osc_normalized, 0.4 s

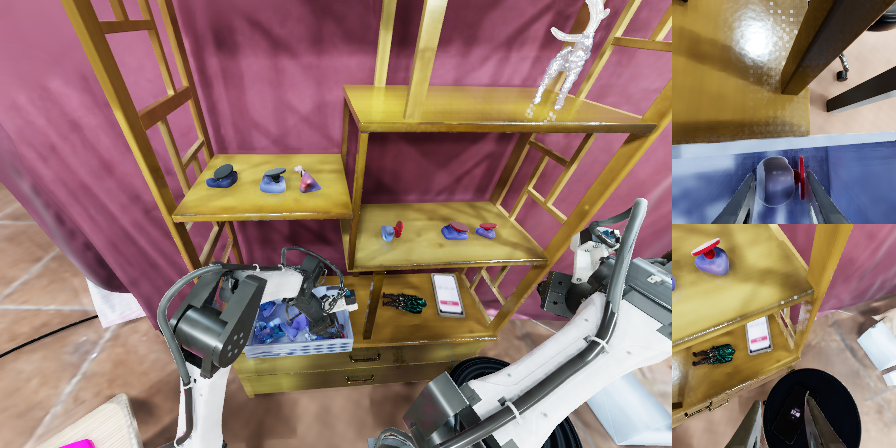R 174 -429 344, 69 -32 -65, -42 -91 0, 29. L 300 -56 28, -16 -60 -79, -98 -1 20, 34. Camera -86 1 724, 77 -8 -63, -8 -100 3

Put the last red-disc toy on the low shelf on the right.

[0.000, 0.000, 0.000, 0.000, 0.000, 0.000, 0.36, 0.067, 0.023, 0.202, -0.029, -0.080, 0.012, 0.34]
